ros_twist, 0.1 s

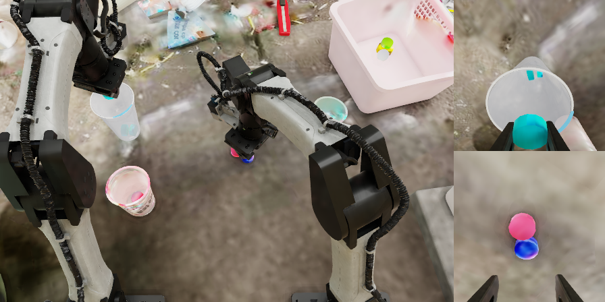R 349 -53 64, 1 0 -100, 75 -66 1, 52. L 423 244 185, 11 1 -99, -30 -95 -4, 28. Camera -6 6 817, 41 -1 -91, -1 -100 0

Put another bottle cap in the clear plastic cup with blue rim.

right_twist: {linear: {x: 0.004, y: -0.009, z: 0.000}, angular: {x: 0.00, y: 0.00, z: 0.00}}
right_gripper: {position: 0.052}
left_twist: {linear: {x: -0.005, y: 0.001, z: 0.003}, angular: {x: 0.00, y: 0.00, z: 0.00}}
left_gripper: {position: 0.018}
